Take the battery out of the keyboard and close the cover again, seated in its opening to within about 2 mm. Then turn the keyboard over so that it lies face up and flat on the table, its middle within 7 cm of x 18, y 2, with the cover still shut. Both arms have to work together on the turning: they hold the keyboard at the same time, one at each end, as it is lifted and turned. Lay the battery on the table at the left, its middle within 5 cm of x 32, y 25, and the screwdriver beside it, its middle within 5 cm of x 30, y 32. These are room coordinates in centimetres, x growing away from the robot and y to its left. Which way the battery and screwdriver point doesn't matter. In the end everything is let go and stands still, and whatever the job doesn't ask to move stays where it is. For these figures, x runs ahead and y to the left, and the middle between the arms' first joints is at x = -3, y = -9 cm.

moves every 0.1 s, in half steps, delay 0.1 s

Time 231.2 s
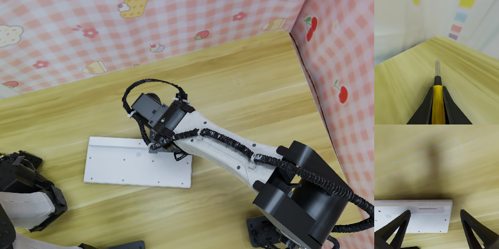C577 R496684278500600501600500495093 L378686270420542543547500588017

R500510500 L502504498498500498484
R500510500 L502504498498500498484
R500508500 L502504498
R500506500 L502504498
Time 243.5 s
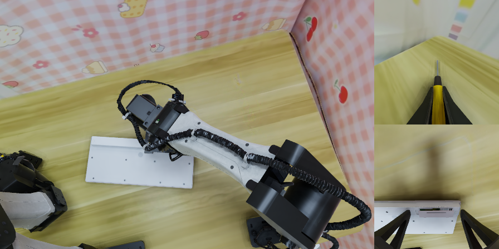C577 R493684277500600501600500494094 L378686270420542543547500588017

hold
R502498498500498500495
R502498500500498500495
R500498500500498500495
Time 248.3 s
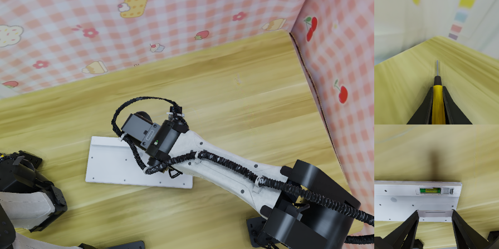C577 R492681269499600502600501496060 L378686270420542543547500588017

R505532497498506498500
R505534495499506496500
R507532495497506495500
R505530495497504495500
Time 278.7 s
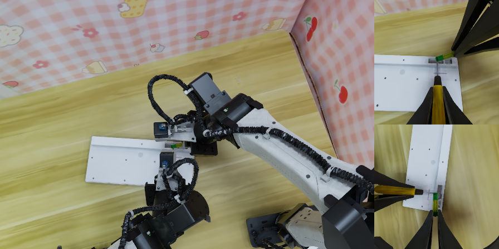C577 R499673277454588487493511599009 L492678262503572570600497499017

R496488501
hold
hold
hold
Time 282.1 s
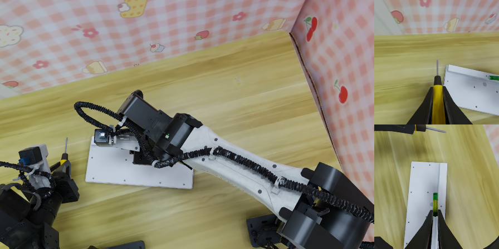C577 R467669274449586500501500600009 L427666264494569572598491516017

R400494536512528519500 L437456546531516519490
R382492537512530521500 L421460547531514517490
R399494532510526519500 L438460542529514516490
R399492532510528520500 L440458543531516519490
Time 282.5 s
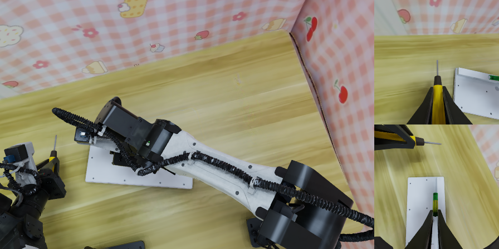C577 R454669275444583507511499599009 L418669267496567574598489515017

R397490536509532524500 L436452544532518521490
R379490534510534529500 L419460544531518519490
R400490530509528524500 L437462538528516520490
R399498532507526524500 L435464538530520521490
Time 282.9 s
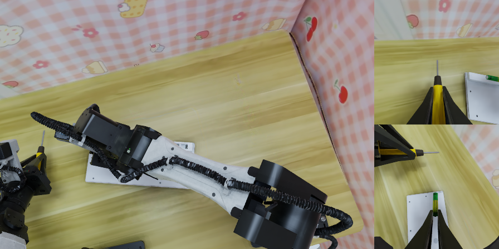C577 R444669275440579513520499598009 L410669269498563578599489512017

R396502538507528526500 L427466538532522521490
R394506539507528526500 L418470538533522519490
R403522535508522522500 L419482536534522521490
R411530535508518518500 L425492535536526522490
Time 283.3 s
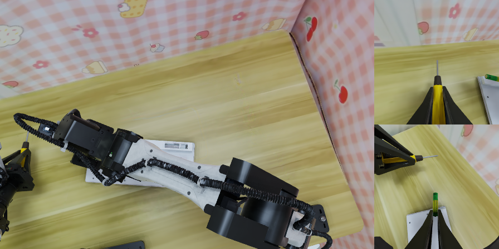C577 R433671277436575518528501596009 L399671272501557582599489506017

R423528535509516516500 L437496530533524519490
R429532536509512514500 L456508524527518520490
R434534533509510514500 L477512520525516519490
R436532532509508514500 L486518518521512517490
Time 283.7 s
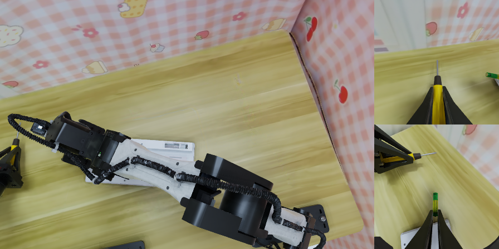C577 R426677279436574520532502595009 L390676275505550586600491499017

R443530529508508512500 L491520512518510514490
R450526526508508512500 L492514509516508513490
R454518525508508512500 L496508507516506513490
R459516522508508512500 L499508504514506511490
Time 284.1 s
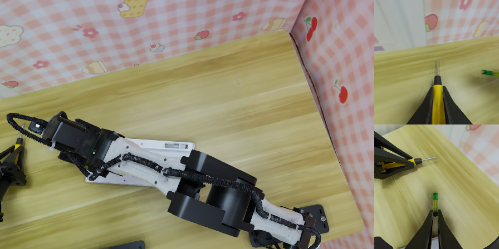C577 R422681281435573520532502595009 L389682276506548587600494497017

R459516522508508510500 L502508502512506509490
R461516520510506510500 L502506502511506506490
R463518521510506510500 L502506502511506506490
R468520518508506510500 L504506503511506506490
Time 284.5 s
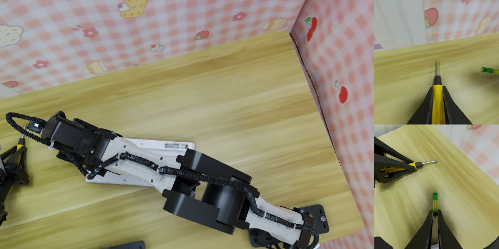C577 R420683281435573520533503594009 L389685276505548588600495497017

R470520518508506510500 L504504501511506506490
R470516518508506510500 L504502501509504506490
R470512518508506510500 L504502499507504504490
R472512517508506510500 L507502497505504503490
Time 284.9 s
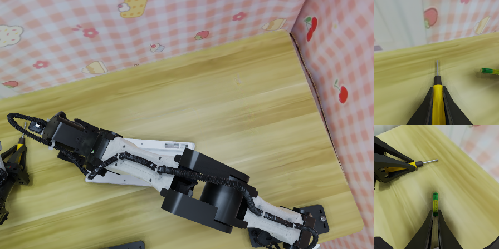C577 R420684282435573521533503594009 L388686277505546589600497495017

R472512517509506508500 L507502497505504503490
R472512517509506508500 L507502495506504501490
R477510514507506508500 L507502495506502501490
R482500508505504507500 L507502497
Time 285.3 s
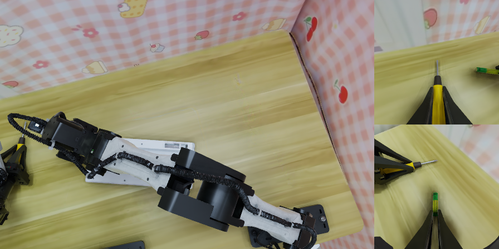C577 R418686283434572522534501594009 L388686277505545589600498495017

R487490505505504507500 L507502497
R491492504 L504502499
R495496503 L504502499
L504502499
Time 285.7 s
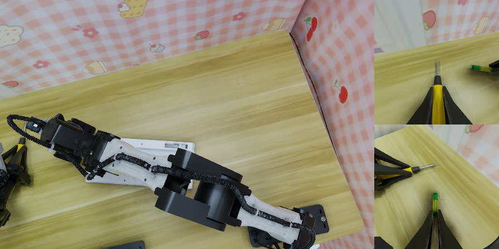C577 R416686284432569525535500594009 L389686277505543590600499494017

L504502499
R504504499
R504504499
R504504499
R504504499
R502504498
R504504499
R502504498
R502504498
R502504498
R502504498
R502504498
R502504498
R502504498
R502504498498500498540 L500502500498500500531
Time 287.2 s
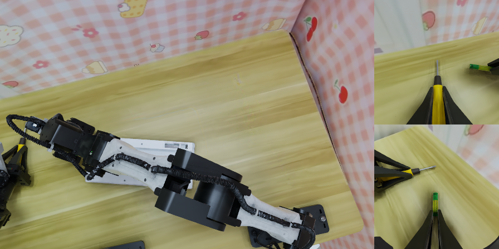C577 R416685284432569526536500593009 L389686277506543590600499494017

R502504498498500498540 L500502500498500500531
R502502498498500498540 L498500500500500500525
R502502498498500498526 L494500501
R502502498498500498518 L494500501
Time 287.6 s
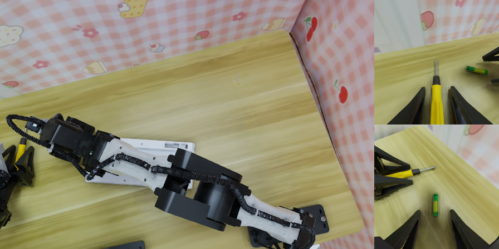C577 R416685284432569526536500593061 L390686277507542590600498493047

R502502498498498498506 L494500501
L494500501
L494500501
L494500501
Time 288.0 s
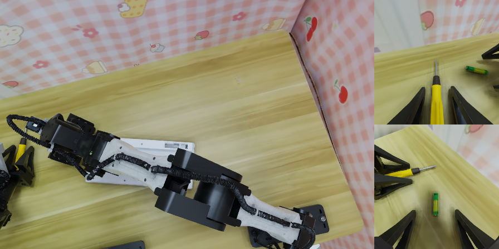C577 R416686284433570525536500593073 L390686277507542590600498493047

R506484499 L494500501
R511466498 L494500501
R522440492500502502500 L495490497
R533412489 L493480492
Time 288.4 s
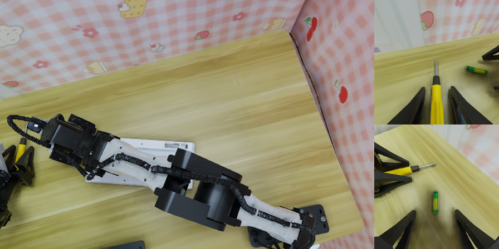C577 R417687283434571525536500593073 L390686277507542590600498493047

R531408490 L493478492
R541390488493514503500 L493454486
R557390483484524499500 L492430480
R581408476475534491500 L498412481495494497500
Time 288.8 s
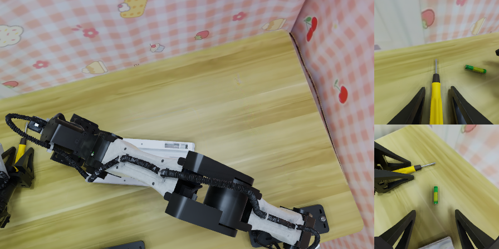C577 R422680282436573524538502592073 L390685275507545589600495495047

R590422472472540488500 L503400486489492492500
R596436471471546484500 L513416497483488484500
R599446467471548482500 L520436500479484475500
R605454467472548480500 L530458504474478468500
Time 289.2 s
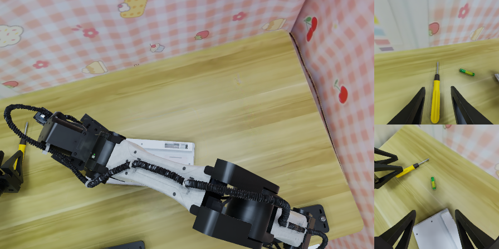C577 R432671278445580524554512583073 L389674272503552586600491502047

R609454470473550480500 L533464507472476466500
R616458473474550478500 L527460510474474470500
R618464474476552479500 L521454508475472474500
R623476477476550479500 L518452510474470478500
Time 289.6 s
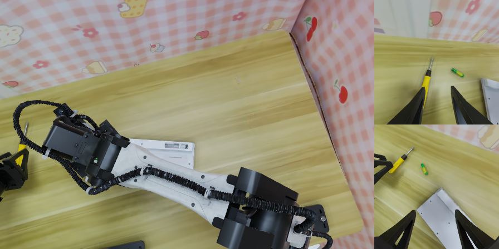C577 R444667275459588523573517567073 L394673272504566575596476516047

R627486479476550477500 L521452508473468480500
R601486486483538482500 L514456509482476486500
R598490492483536484500 L513458507484474488500
R605496497483538484500 L513456507482474490500
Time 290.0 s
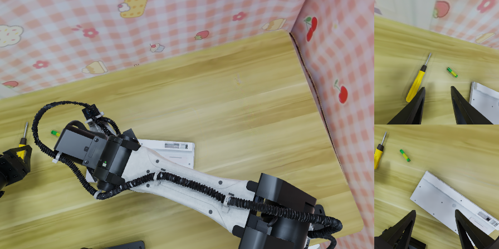C577 R457667270472594519586515549073 L398671272503577564589469533047

R596494500484534487500 L512454511487478493500
R597496496482536486500 L513446515486476497500
R596500491480536488500 L514448511484472497500
R586498487482530490500 L512450513488476500500
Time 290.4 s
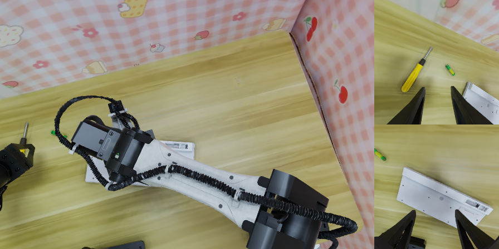C577 R469670272483597516594511531073 L401669273501586552582470549047

R591500486480532488500 L510450510489476502500
R584498487482532490500 L509452508491476502500
R583498485482532490500 L508452512493480505500
R579498484484530490500 L505452513499482506500
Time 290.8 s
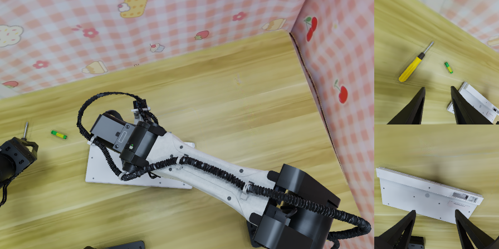C577 R478674272490599510598508518073 L404668273499590543576473559047

R569494484485526493500 L501454513503486507500
R561490484487522493500 L500456512505488507500
R554488485489518494500 L499454516507492508500
R550486484491514494500 L498454520509494508500
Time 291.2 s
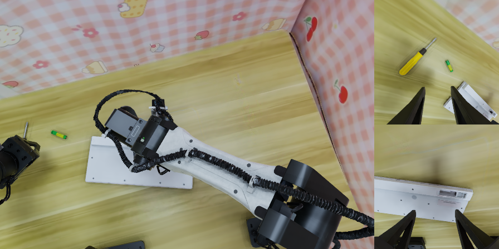C577 R485676272495600506600505506073 L405668272496593536572477566047

R544486483491510494500 L498454520511496508500
R544484483491510494500 L496456520512498509500
R544486485491512496500 L496458520512500509500
R548488484491512494500 L496458522514502509500
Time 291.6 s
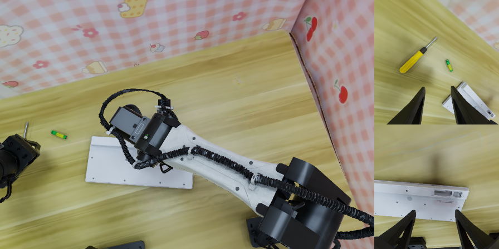C577 R487677272496600504600504501073 L405667272496594535570478568047

R548488484491512494500 L496456522514502509500
R540484484493510494500 L496462520513502507500
R534480483495506497500 L495474515509500504500
R532480482496504497500 L498492508
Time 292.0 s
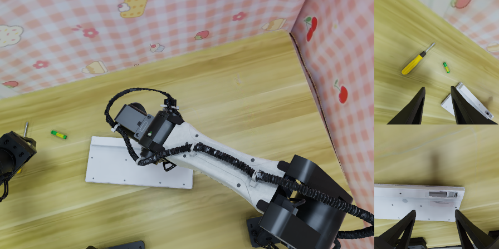C577 R489678272498600502600502497073 L405662274492592539571478567047

R532480482496504497500 L501502504
R530480484496504497500 L502502502
R525482487
R516490493
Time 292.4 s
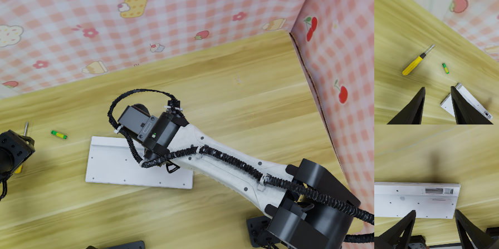C577 R492676271498600502600502496073 L404661274492591540571478567047

R511498494
R505504497
hold
hold
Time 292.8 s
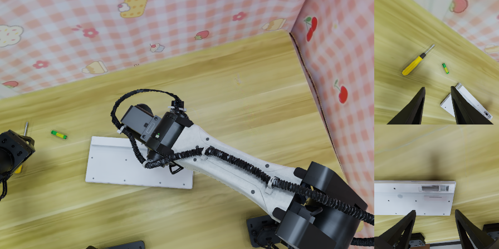C577 R493675270499600501600501495073 L404661274492591540571477567047

hold
hold
hold
R498512498
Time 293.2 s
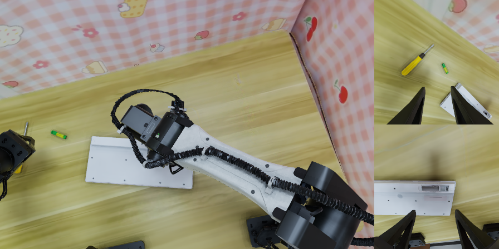C577 R494675270499600500600501495073 L405661274492591540571477566047

R499524496
R497532495
R488534500502500502500
R481532502
R481534504
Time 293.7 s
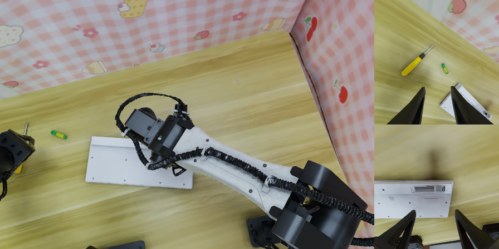C577 R495678269500600500600500494073 L404661274492591540571477566047

R484538501502502500500
R484540501
R485536501
R486534499
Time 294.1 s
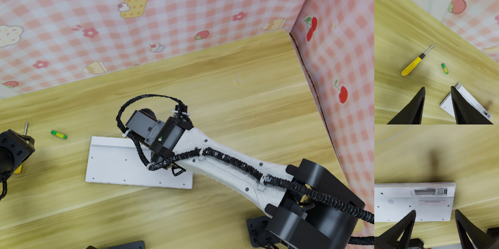C577 R495681269500600500600500492073 L404661274492591540571477566047

R486534497
R486534497
R486534497
R486532499
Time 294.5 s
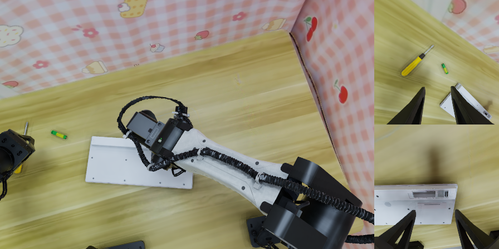C577 R495683269500600500600500492073 L404661274492591540571477566047

R486530499
R488528498
R488526498
R488524498
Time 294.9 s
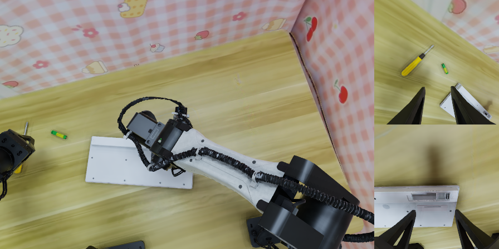C577 R495684269500600500600500492073 L404661274492591540571477566047

R488522498
R488522498
R488522498
R490518498
